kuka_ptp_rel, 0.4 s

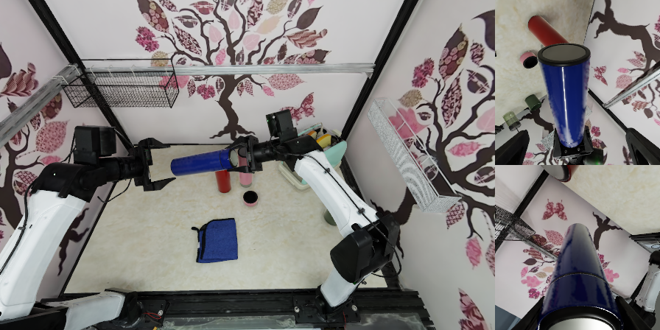R joints 23 99 100 -41 -53 110, 355 -13 334, 13 91 -39, -83 -12 -55, 63. L joints -9 76 88 -52 29 -106, 335 169 344, 59 -58 -56, 75 13 65, 90. Camera -58 -56 798, 64 -1 -77, -2 -100 0

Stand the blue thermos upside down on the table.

R: PTP_REL {A1 0.08, A2 -0.08, A3 -0.11, A4 0.05, A5 0.09, A6 0.09}
R: GRIP(21.9)
L: PTP_REL {A1 0.20, A2 0.12, A3 -0.09, A4 0.02, A5 0.36, A6 0.23}
L: GRIP(91.0)
